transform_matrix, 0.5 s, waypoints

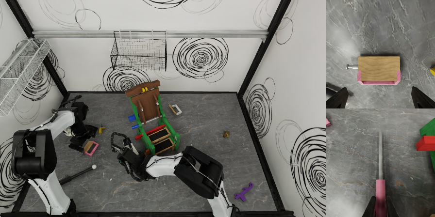R 276 89 31, 59 34 -74, 49 -87 -1, 12. L 343 316 57, 1 1 -100, 93 -36 0, 92. Camera -125 -53 897, 64 -1 -77, -1 -100 1
right matrix: 0.645 0.489 0.588 0.276 0.354 -0.872 0.337 0.089 0.678 -0.010 -0.735 0.031; gripper: 0.012
left matrix: 0.358 0.934 0.007 0.343 0.934 -0.358 0.011 0.316 0.013 0.003 -1.000 0.057; gripper: 0.092

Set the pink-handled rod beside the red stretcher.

right matrix: 0.645 0.489 0.588 0.277 0.357 -0.872 0.334 0.086 0.676 -0.006 -0.737 0.020; gripper: 0.000
left matrix: 0.358 0.934 0.008 0.342 0.934 -0.358 0.012 0.316 0.014 0.003 -1.000 0.057; gripper: 0.093
